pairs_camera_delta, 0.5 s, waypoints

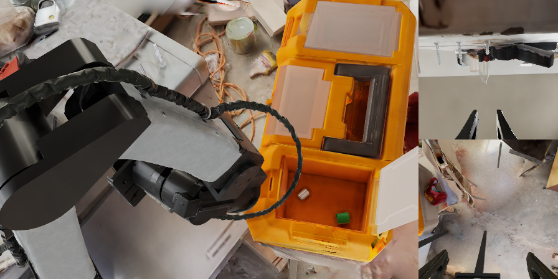R 504 56 334, 33 -1 94, 90 30 -32, 93. L -137 1 727, -70 -39 60, -64 72 -28, 24. Camera 713, -16 -44 -88

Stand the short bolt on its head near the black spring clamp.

done
